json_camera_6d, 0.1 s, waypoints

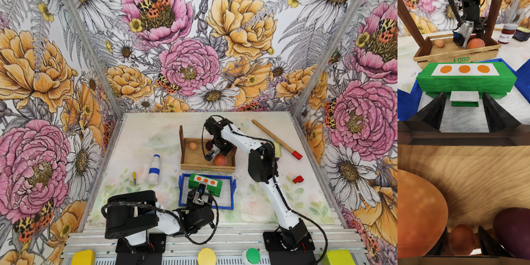R 134 99 1031, 19 47 86, -69 -56 46, 57. L 19 274 852, 26 -46 85, 96 23 -17, 63. Camera 889, 0 -63 -78
{"right": {"position": [0.134, 0.099, 1.031], "rotation": [-0.698, 0.681, -0.221, -0.690, -0.557, 0.462], "gripper": 0.057}, "left": {"position": [0.019, 0.274, 0.852], "rotation": [0.116, -0.859, -0.499, 0.958, 0.229, -0.171], "gripper": 0.063}}

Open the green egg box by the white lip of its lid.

{"right": {"position": [0.137, 0.095, 1.027], "rotation": [-0.698, 0.686, -0.204, -0.687, -0.564, 0.458], "gripper": 0.056}, "left": {"position": [0.021, 0.274, 0.851], "rotation": [0.115, -0.858, -0.500, 0.957, 0.232, -0.176], "gripper": 0.062}}
